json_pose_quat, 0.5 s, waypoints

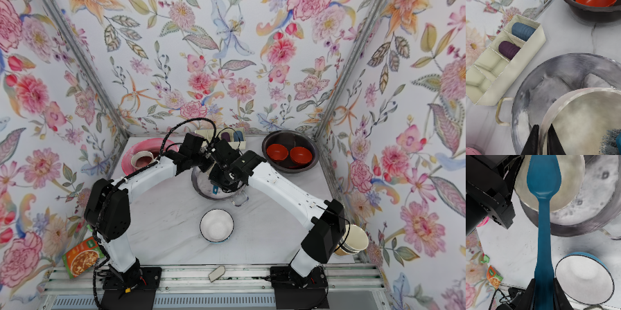R 276 -9 230, 32 39 -86, -24 -85 -47, 19. L 441 28 173, 60 -41 -69, -73 -63 -27, 9. Camera -125 -64 872, 64 0 -77, -1 -100 0
{"right": {"position": [0.276, -0.009, 0.230], "rotation": [0.227, -0.953, 0.156, -0.129], "gripper": 0.019}, "left": {"position": [0.441, 0.028, 0.173], "rotation": [0.044, 0.811, -0.431, 0.393], "gripper": 0.009}}

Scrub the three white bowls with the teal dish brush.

{"right": {"position": [0.242, -0.086, 0.264], "rotation": [0.226, -0.960, 0.138, -0.093], "gripper": 0.000}, "left": {"position": [0.443, 0.025, 0.181], "rotation": [0.022, 0.771, -0.457, 0.443], "gripper": 0.000}}
